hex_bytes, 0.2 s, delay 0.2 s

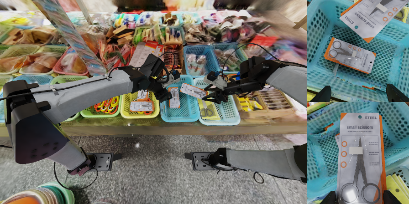R 275 412 262, -56 79 25, 40 -1 92, 63. L 73 418 277, 62 75 20, 34 -3 -94, 76. Camera 575, -1 89 46, 100 1 0

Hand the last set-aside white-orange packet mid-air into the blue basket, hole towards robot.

81081385B8A07D675265185080B86F77A7F388F2E0
